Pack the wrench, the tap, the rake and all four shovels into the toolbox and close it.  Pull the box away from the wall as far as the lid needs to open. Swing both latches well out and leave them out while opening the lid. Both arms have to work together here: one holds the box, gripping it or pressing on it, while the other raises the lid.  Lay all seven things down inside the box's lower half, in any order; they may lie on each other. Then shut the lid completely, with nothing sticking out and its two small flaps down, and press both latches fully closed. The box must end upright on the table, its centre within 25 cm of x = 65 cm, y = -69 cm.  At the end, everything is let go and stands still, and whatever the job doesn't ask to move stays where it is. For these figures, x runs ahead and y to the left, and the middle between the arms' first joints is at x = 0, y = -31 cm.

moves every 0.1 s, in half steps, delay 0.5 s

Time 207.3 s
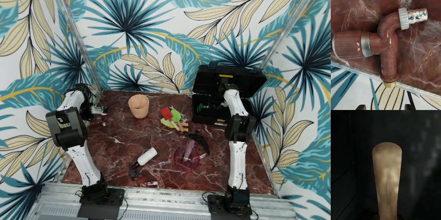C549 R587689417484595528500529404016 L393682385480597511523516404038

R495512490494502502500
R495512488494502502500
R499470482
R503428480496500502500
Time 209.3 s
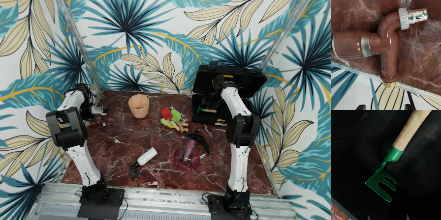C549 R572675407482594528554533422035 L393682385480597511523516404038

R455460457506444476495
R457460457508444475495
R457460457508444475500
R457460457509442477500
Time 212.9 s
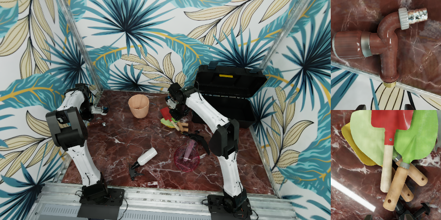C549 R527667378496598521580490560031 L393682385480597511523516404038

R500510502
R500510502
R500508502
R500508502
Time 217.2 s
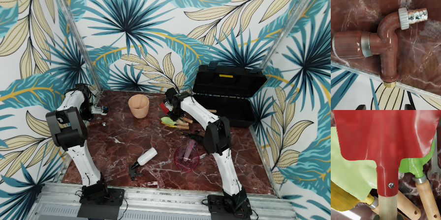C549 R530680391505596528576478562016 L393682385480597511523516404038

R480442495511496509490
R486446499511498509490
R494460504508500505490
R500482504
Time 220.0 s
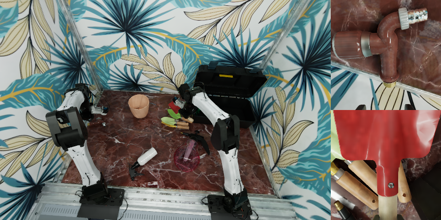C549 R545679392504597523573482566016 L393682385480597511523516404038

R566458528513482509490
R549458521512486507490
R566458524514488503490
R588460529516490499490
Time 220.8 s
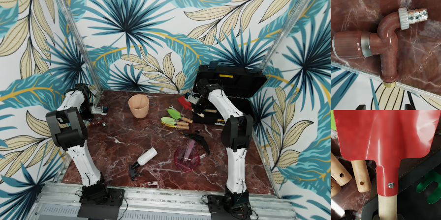C549 R560677398491597524565487575016 L393682385480597511523516404038

R560462534522480503490
R552464531520484505490
R562466532520486503490
R558468536522482503490
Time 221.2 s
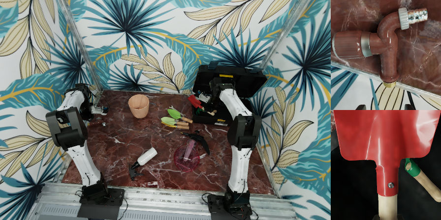C549 R579677402494596527567483573016 L393682385480597511523516404038

R565468542522480505490
R544476537520482505490
R552488537516482505490
R556498533514480503490
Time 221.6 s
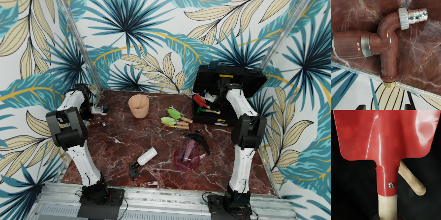C549 R589676405493595532563480575016 L393682385480597511523516404038

R565500538514476503490
R544498525510480503490
R525522514500480506490
R504544504492476506490
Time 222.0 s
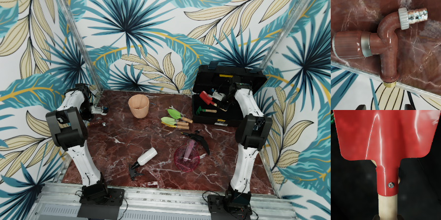C549 R600674409491592538559475577016 L393682385480597511523516404038

R496566504486472507490
R492580497484474507490
R489578491484478507490
R489564487488484507490
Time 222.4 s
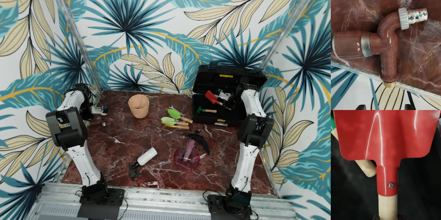C549 R611677413489591541554471579016 L393682385480597511523516404038

R492550495496490506490
R492526500502494506520
R494520494498496504520
R493512486494496502517
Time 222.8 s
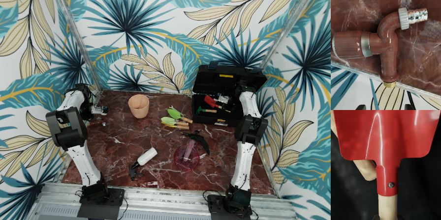C549 R610691414484594531545479587016 L393682385480597511523516404038

R496496494
R496496496
R498496496
R501458490
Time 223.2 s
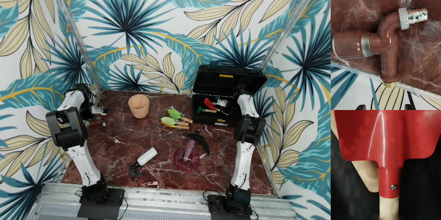C549 R610698414481594530543481588034 L393682385480597511523516404038

R505418488
R503378490510510503500
R503366486516520505500
R474390464510534507500
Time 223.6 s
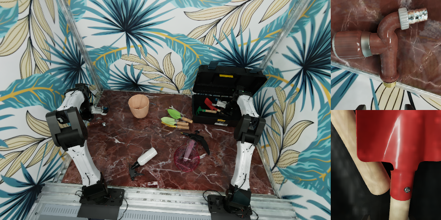C549 R610698414481594530542481589035 L393682385480597511523516404038

R450382469514544505500
R432398476512546503500
R419422489508542501500
R417456485500538502500
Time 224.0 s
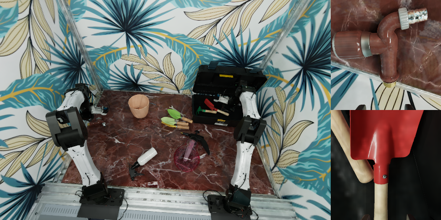C549 R610686413482593532543478587035 L393682385480597511523516404038

R447480485496532500500
R452482477494532500500
R448470475496534500500
R434464466494536500500
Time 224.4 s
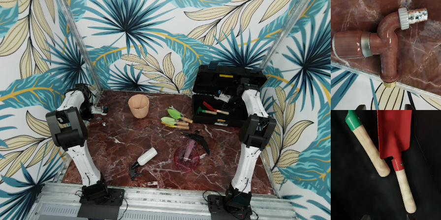C549 R601673406485592535559479578035 L393682385480597511523516404038

R440460472498528500500
R440462468498528500500
R444466463496532500500
R435468458494536500500
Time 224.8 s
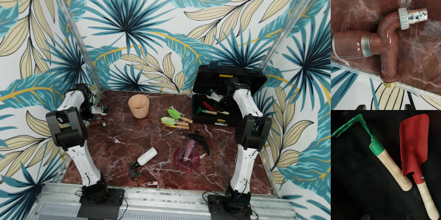C549 R591675402489595530569486571035 L393682385480597511523516404038

R444468467496528500500
R442466466498528500510
R444464463498530498510
R435460458500532498505
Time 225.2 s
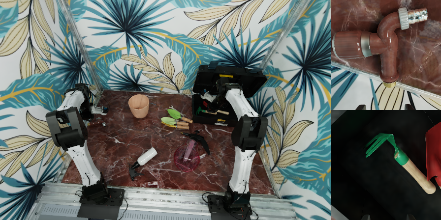C549 R580674398491596526576490564035 L393682385480597511523516404038

R446460465502526498500
R446458465502526498500
R448460463504530498500
R437458462504532496500
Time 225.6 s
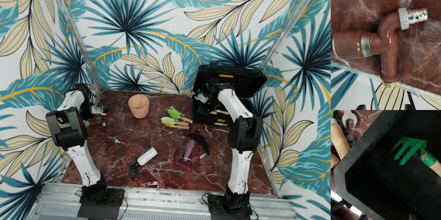C549 R569674393494597522583493555045 L393682385480597511523516404038

R446456469506524498500
R446452469508526498500
R450452473508528498500
R450452475508528496500
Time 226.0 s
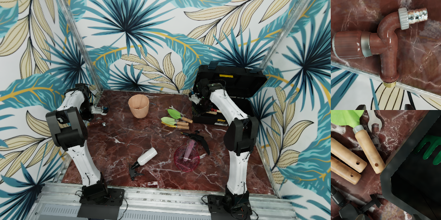C549 R558672388496598518588494547045 L393682385480597511523516404038

R446456475508524498500
R471472484506520496500
R483488487502520494500
R487492491502518494500
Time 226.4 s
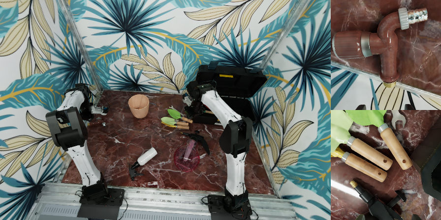C549 R547670382499599517592494539045 L393682385480597511523516404038

R481492491502516494500
R477492489502512496500
R481492491502510496500
R486494495502510496500
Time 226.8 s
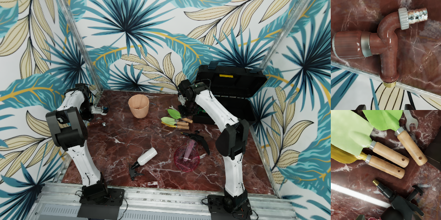C549 R539665379500598519594493532045 L393682385480597511523516404038

R488494497504510496500
R488494497504510496500
R488494495504508494500
R492494499504506496500
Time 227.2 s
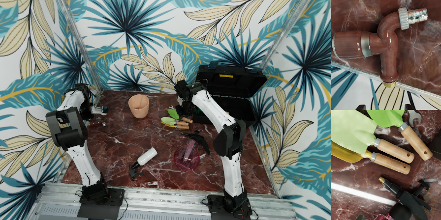C549 R535664377501598518596493528045 L393682385480597511523516404038

R498496502504506496500
R502496504504504496500
R502496504504504496500
R502496506504504496500
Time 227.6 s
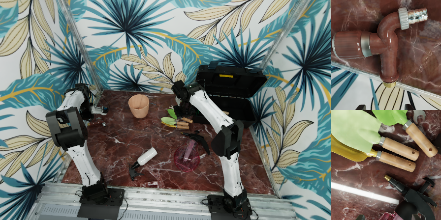C549 R533664376502598518597493525045 L393682385480597511523516404038

R502496506504504496500
R500496504504502496500
hold
hold
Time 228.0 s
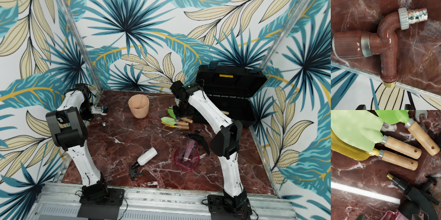C549 R532664375503598517597493524045 L393682385480597511523516404038

hold
hold
hold
hold
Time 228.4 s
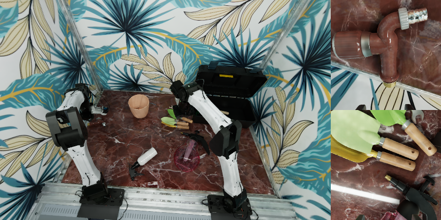C549 R532664376505598519597491523045 L393682385480597511523516404038

R505514512502488494491
R511528523503474486491
R516542531503462480495
R518552537502456476500
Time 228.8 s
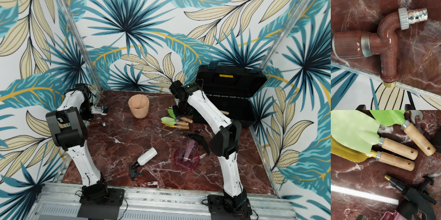C549 R532663376505598519597490523045 L393682385480597511523516404038

R521556541504454474500
R521554545506452474500
R523550547506450476500
R521548551506450476500
R523548553506450476500
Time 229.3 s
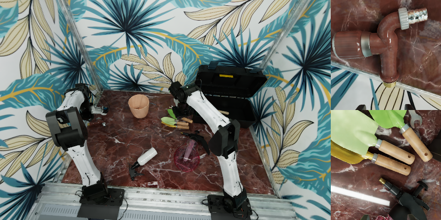C549 R534667378510597520592483536036 L393682385480597511523516404038

R523550551506452476500
R523550549506450476500
R523550549506450476500
R521548551508452475500
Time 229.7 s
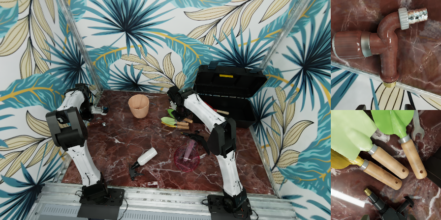C549 R536675382516596525578472556036 L393682385480597511523516404038

R521546551508452475500
R516532539507466482500
R512518529505478490500
R507508520504490496500
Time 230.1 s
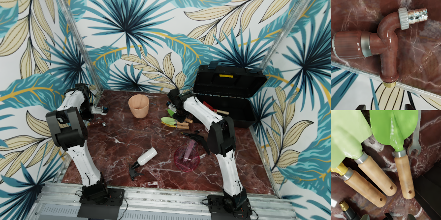C549 R538682388521593530559463572036 L393682385480597511523516404038

R509506511502494498500
R515532519
R522556529
R524566529
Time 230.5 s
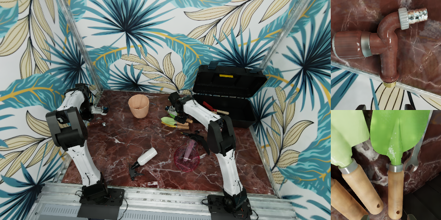C549 R540688393523590537541457580036 L393682385480597511523516404038

R522564525
R513550521
R507540524
R503528516
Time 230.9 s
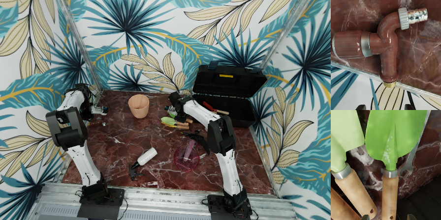C549 R541690395523589539539455580036 L393682385480597511523516404038

R502522508
R504512504
R504510500
R504510500498500502464
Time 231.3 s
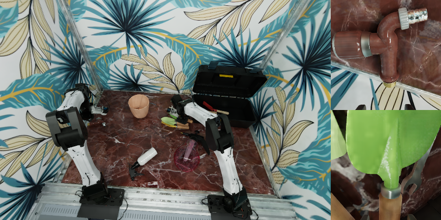C549 R544698398525589538539455580036 L393682385480597511523516404038

R504510498498500502464
R504508498498500502481
R502508496498500502481
R502506496498500502481
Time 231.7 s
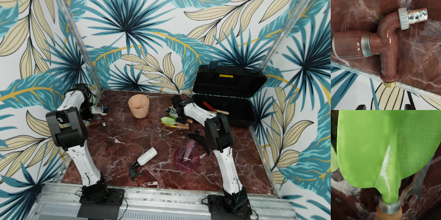C549 R544700400524589539539455580036 L393682385480597511523516404038

R479486489
R457466483
R443436482498498500490
R431410486
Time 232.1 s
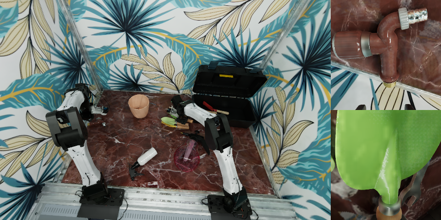C549 R544700400524589540539454580020 L393682385480597511523516404038

R445376487506490500490
R473358486506488498490
R497396484502492496490
R505422486502494496490
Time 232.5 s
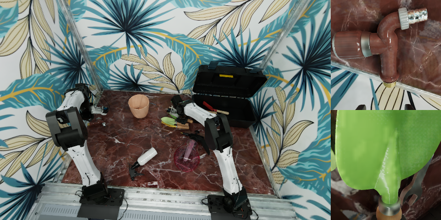C549 R542698399524589538539455581020 L393682385480597511523516404038

R503446490
R501454492
R500452498508500501490
R498452500510500501490
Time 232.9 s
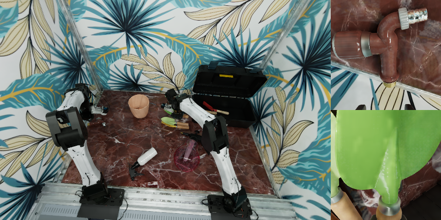C549 R535684399521589541535454582020 L393682385480597511523516404038

R496452502510500503490
R496456502510500503490
R496468502508500501490
R496484502
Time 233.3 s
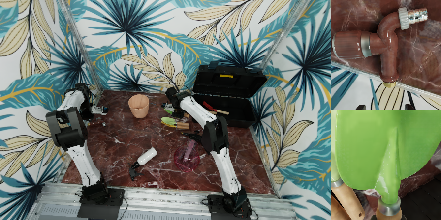C549 R535683398522590538533456584020 L393682385480597511523516404038

R496500502
R496508500
R498510500
R500510500
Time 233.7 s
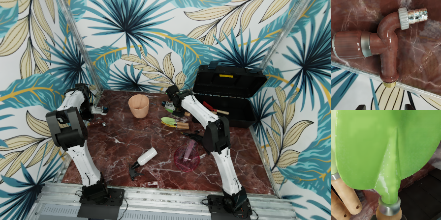C549 R536677398521588542534453582020 L393682385480597511523516404038

R500510500
R500510500
R500510500
R500510500
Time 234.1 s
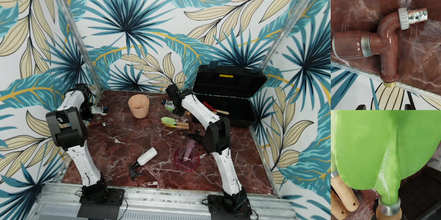C549 R535676398521588543533452581020 L393682385480597511523516404038

R500510500
R500510500
R524492504498498500490 L506516500500498500500
R547474509500496500490 L514534499500494500500
R563462510500494500490 L518544499500492500500
R581462513 L512530503502492500500
R589458516502496504490 L507512510504494502500
R589462516502494506490 L501504510
R561470514504494506490 L500504506
R559478514502492506490 L498520506
R565480516502492508490 L496534506
